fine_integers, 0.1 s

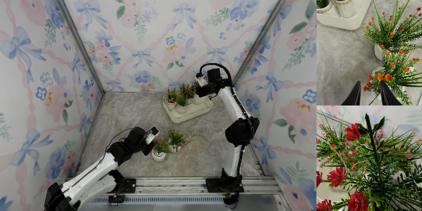R 523 -199 231, 55 27 -79, 43 -90 -1, 9. L 200 103 158, 46 -59 -66, -79 -61 -1, 32. Camera -111 79 884, 62 -1 -78, 0 -100 0
52343,-19905,23060,-27701,-6125,-9409,916,19996,10271,15845,23045,-11478,10560,3219

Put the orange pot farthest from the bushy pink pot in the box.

52318,-19704,23935,-27526,-6205,-9738,0,19458,10807,13876,23651,-11679,9519,3328
